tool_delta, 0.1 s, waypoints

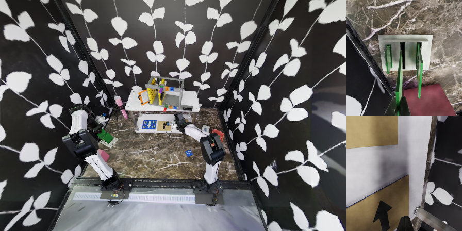R 73 793 586, 0 69 73, 0 -73 69, 0. L -543 759 461, 1 100 3, 91 0 -42, 3. Camera 908, 2 77 64, 100 -2 0

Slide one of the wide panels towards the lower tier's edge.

R491506521500500500500 L502501508500501500497
